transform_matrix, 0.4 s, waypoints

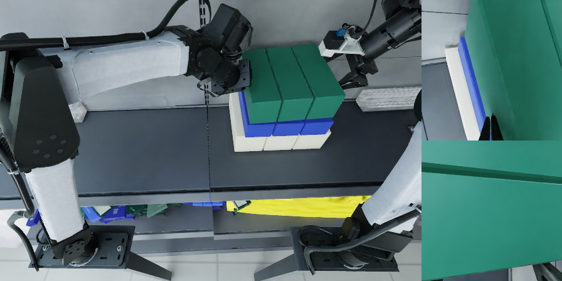R 396 -312 223, 20 48 -86, 97 4 24, 91. L 378 -77 199, 49 -49 -72, -24 -87 43, 0. Camera -83 2 571, 59 1 -80, 1 -100 -1
right matrix: -0.151 0.969 0.196 0.396 0.877 0.040 0.478 -0.312 0.455 0.244 -0.856 0.223; gripper: 0.091
left matrix: 0.837 -0.240 0.492 0.378 0.037 -0.872 -0.488 -0.077 0.547 0.426 -0.721 0.199; gripper: 0.000

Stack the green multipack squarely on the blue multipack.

right matrix: -0.166 0.973 0.162 0.392 0.800 0.037 0.598 -0.294 0.576 0.229 -0.785 0.224; gripper: 0.092
left matrix: 0.812 -0.297 0.503 0.379 0.044 -0.828 -0.559 -0.103 0.583 0.476 -0.659 0.220
